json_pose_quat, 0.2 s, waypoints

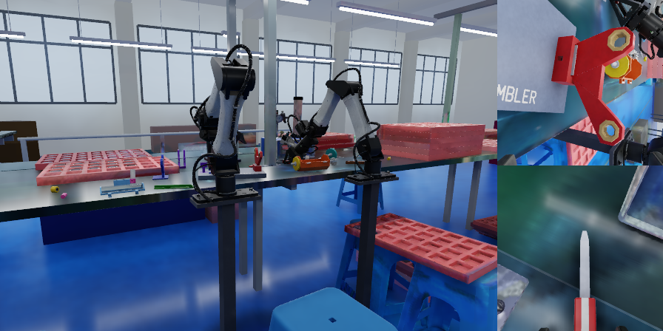R 471 -215 14, 64 32 -70, 44 -90 0, 39. L 234 162 118, 34 -82 -47, 0 -50 87, 79. Camera -882 649 288, 89 -42 -18, -43 -90 0
{"right": {"position": [0.471, -0.215, 0.014], "rotation": [0.088, -0.897, -0.210, -0.379], "gripper": 0.039}, "left": {"position": [0.234, 0.162, 0.118], "rotation": [0.495, 0.852, 0.088, 0.148], "gripper": 0.079}}

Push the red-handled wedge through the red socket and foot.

{"right": {"position": [0.472, -0.215, 0.014], "rotation": [0.084, -0.899, -0.202, -0.380], "gripper": 0.000}, "left": {"position": [0.234, 0.162, 0.117], "rotation": [0.496, 0.851, 0.087, 0.148], "gripper": 0.080}}
